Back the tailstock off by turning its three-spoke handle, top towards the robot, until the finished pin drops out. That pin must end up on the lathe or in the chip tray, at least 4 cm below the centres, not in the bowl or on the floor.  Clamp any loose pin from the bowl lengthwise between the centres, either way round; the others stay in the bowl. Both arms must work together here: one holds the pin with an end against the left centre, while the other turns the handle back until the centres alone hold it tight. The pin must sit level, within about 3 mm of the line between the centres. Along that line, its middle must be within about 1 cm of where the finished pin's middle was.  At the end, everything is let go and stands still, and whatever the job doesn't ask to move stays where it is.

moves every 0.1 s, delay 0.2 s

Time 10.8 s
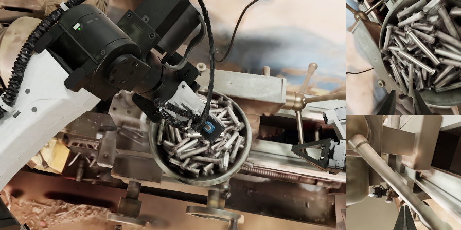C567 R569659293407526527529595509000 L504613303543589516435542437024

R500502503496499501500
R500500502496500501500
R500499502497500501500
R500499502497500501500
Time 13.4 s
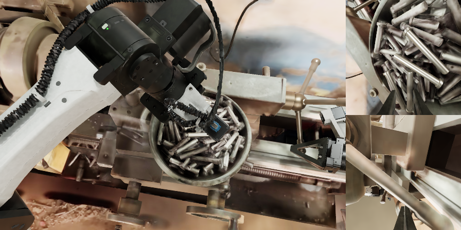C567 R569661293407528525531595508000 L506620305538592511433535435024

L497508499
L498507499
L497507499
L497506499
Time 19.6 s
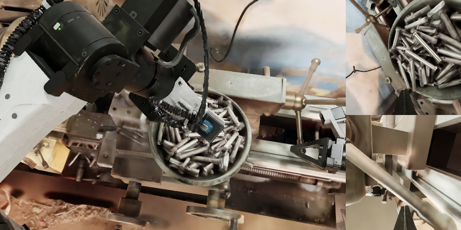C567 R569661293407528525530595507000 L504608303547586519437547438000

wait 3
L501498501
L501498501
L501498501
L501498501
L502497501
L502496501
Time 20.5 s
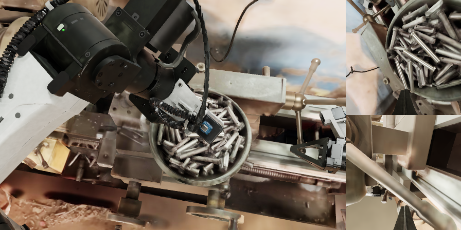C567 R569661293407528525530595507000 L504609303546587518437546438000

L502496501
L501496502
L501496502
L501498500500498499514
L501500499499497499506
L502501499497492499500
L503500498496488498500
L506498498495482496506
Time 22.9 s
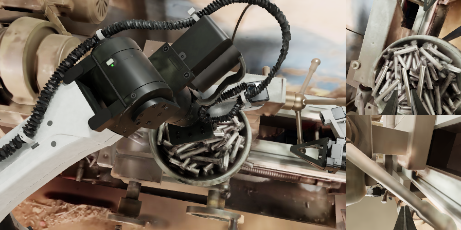C567 R569661293407528525530595507000 L512613294537590524519518403018

L501496505500488499500
L500496504502491500500
L500495505503494500500
L500495505503495501500
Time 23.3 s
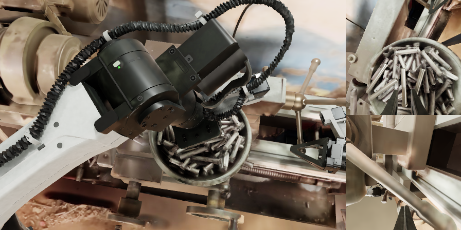C567 R569661293407528525530595507000 L513613294536590525529514405018

L500495505503496501500
L500495506503497501500
L500496505503497501500
L500496505504497501500
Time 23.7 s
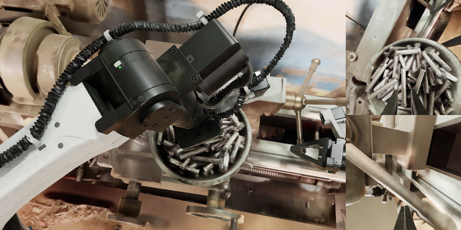C567 R569661293407528525530595507000 L513613294536590525531514406018

L500496505504497501500
L500496505504497501500
L500496505504498500500
L500496505503498500500
L500496505503498500500
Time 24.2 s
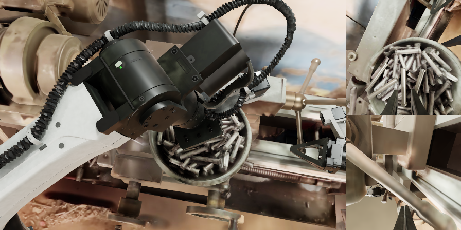C567 R569661293407528525530595507000 L513613294535590525531514406018

L500496505503498500500
L499498503502500501500
L499500501501503501500
L498500503503508502500
L496499504505512503500
L495499506507518504500
L493499508508521505500
L492498510509524505500
L492496510510525505500
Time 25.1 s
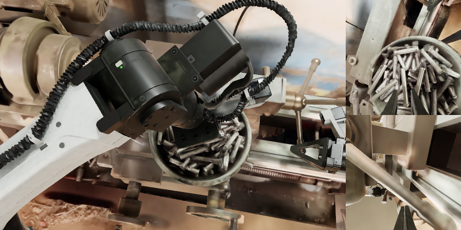C567 R569661293407528525530595507000 L512614295535590524517519403018

L492496509510527505500
L492496509511527505500
L491496509511527505500
L492495509511528505500
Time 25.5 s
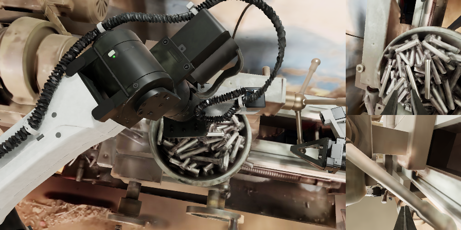C567 R569661293407528525530595507000 L510614298535591523494527404018

L492493509511528504500
L493492508510527503500
L494492506508521502500
L495491505508519501500
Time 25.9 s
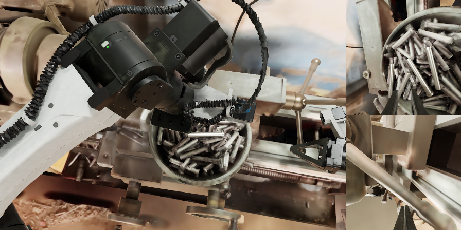C567 R569661293407528525530595507000 L507615301535591522469534411018

L495491505508519502500
L495491505507518501500
L494491505506516501500
L495491504505513500500
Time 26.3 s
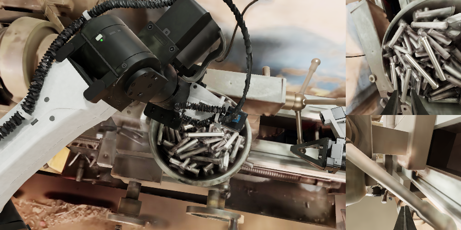C567 R569661293407528525530595507000 L506614303536591521453537420018

L496491503504510500500
L497492502503507499500
L498492501502504499500
L498492501501502499500
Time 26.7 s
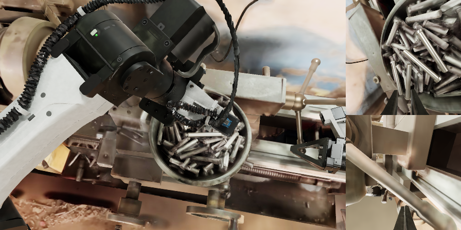C567 R569661293407528525530595507000 L505614304537591521445539427018

L498493501
L498493501
L498495501
L498495501
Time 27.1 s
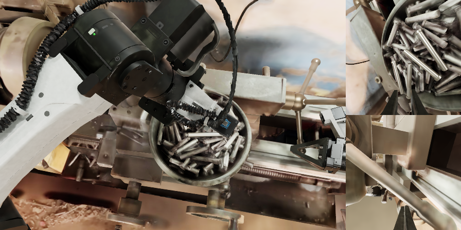C567 R569661293407528525530595507000 L505614304537590521444540427018

L498495501
L497495501
L498496501
L498497501
L499498500
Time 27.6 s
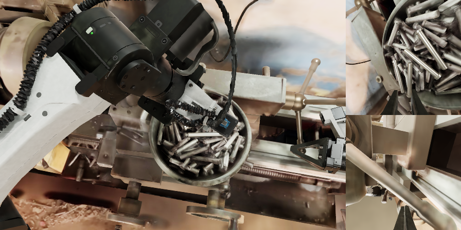C567 R569661293407528525530595507000 L505613304537590521444540428018

L499498500
hold
hold
L499504501499501501506
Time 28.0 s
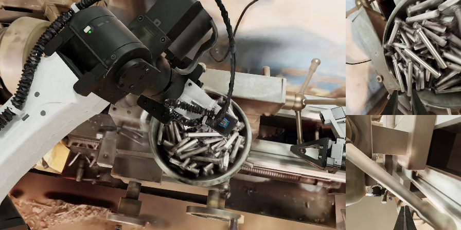C567 R569661293407528525530595507000 L505612304538590521444540428018

L500510502498500502506
L501516503497500503500
L501521503496501504500
L501522503495501505500
L501522502495500505500
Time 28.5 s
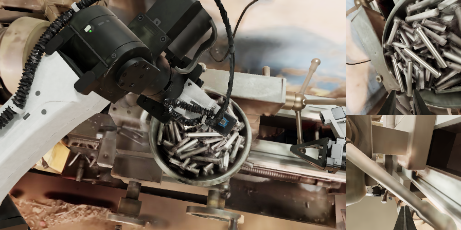C567 R569661293407528525530595507000 L505614305537591520443539428024

L501520501496500505500
L500518500496500504500
L500516500497500503500
L500517500496500504500
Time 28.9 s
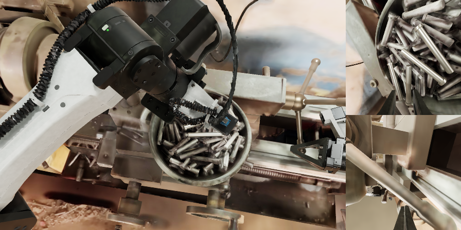C567 R569661293407528525530595507000 L505618305534592518442535427024

L500519500496500504500
L500518500496500504500
L500514499497500503500
L499512499498500503500
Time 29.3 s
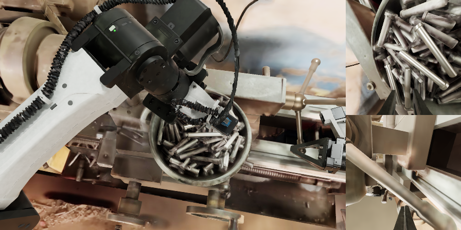C567 R569661293407528525530595507000 L506620306533593516441533426024

L499511499498500503500
L499511499498500503500
L499511499498500502500
L499511499498500502500
L499511499498500503500
L500509499
L500508500
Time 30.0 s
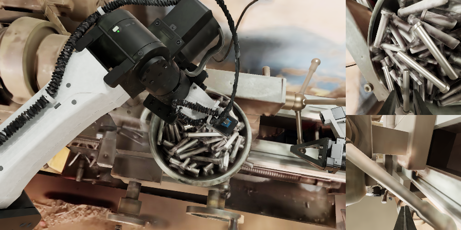C567 R569661293407528525530595507000 L506621306532594515441532426024

L500508500
L500508500
L500508500
L500508500
L500507500
L499506499
L499504499
L499503499
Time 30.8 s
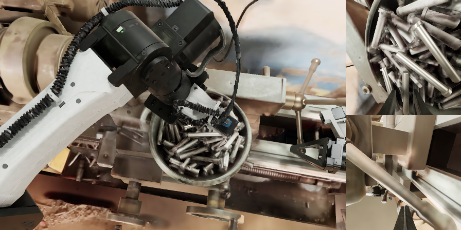C567 R569661293407528525530595507000 L506622306531594515441531426024

L499502499
L499502499
L499502499
L499502499
L499502499
L499502499
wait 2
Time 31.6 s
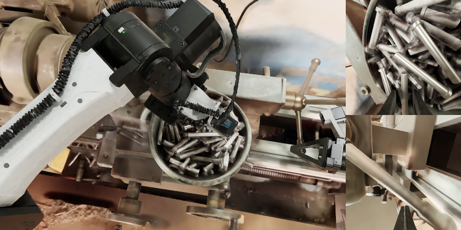C567 R569661293407528525530595507000 L506623306530594514441530426024

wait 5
L500498500
L500497500
L499497500
L500497500
L500497500
L500496500
L500496501
L500496501
L500496501
L501496501
L501496501
L501496501
L500496501
L500496501
L500496501
L500496501
L500496501
L501496501
L501496501
L501496501
L500496501
L500496501
L500496501
L501496501
L501496501
L500496501
L500497501
L500497501
L500498501
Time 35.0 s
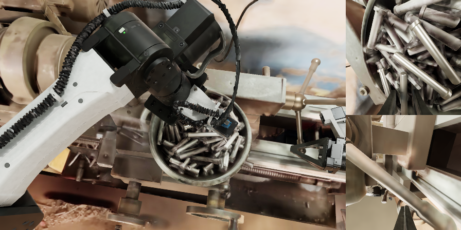C567 R569661293407528525530595507000 L506623306530594514440530426024

L500497501
L500497501
L500497501
L500497501
L500497501
L500498501
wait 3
L500500500500500500494
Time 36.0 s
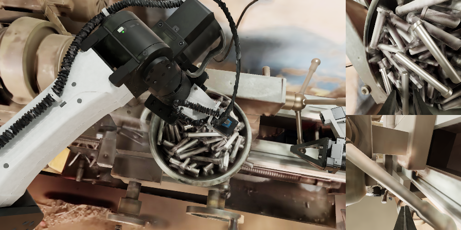C567 R569661293407528525530595507000 L506622306531594515441531426024

L500500500500500500494
L500500500500500500488
L500500500500500500490
L500500500500500499492
L501500501501500499494
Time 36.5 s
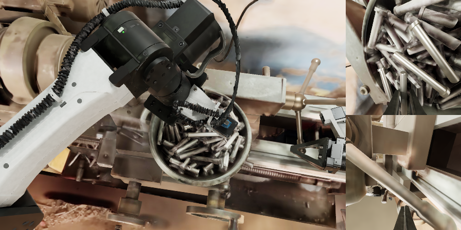C567 R569661293407528525530595507000 L505622305530594514440530425010

L500501501501500500495
L500501501501500500495
L500501501500500500495
L500501501500500499504
